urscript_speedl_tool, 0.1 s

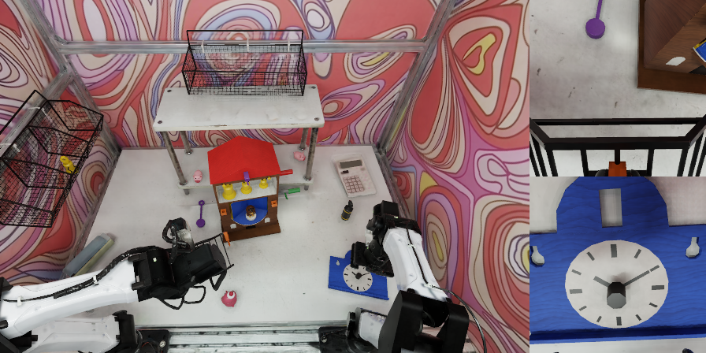R 288 792 298, -1 100 1, 97 1 -26, 60. L -181 708 305, -1 76 66, 95 -19 24, 9. Camera 873, 0 78 63, 100 1 0

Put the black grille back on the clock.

speedl(in_tool([0.000, 0.000, 0.000, 0.00, 0.00, 0.00]), a=5) # right
rq_move(76) # right
speedl(in_tool([-0.017, 0.245, 0.050, -0.02, 1.06, 0.47]), a=5) # left
rq_move(255) # left
